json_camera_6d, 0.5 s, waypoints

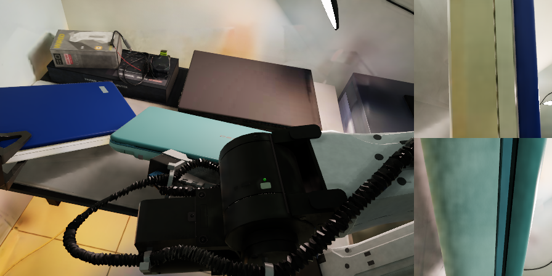R 43 39 424, 0 -29 96, 21 -94 -28, 25. L -329 13 521, 43 -46 78, 32 -73 -60, 40. Camera 538, 11 -65 -75
{"right": {"position": [0.043, 0.039, 0.424], "rotation": [-0.978, -0.202, -0.058, 0.211, -0.937, -0.280], "gripper": 0.025}, "left": {"position": [-0.329, 0.013, 0.521], "rotation": [-0.845, -0.509, 0.164, 0.322, -0.729, -0.604], "gripper": 0.040}}

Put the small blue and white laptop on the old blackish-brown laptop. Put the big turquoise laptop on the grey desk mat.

{"right": {"position": [0.083, 0.036, 0.444], "rotation": [-0.995, -0.023, 0.093, -0.018, -0.904, -0.426], "gripper": 0.000}, "left": {"position": [-0.323, 0.007, 0.513], "rotation": [-0.816, -0.565, 0.123, 0.366, -0.669, -0.647], "gripper": 0.000}}
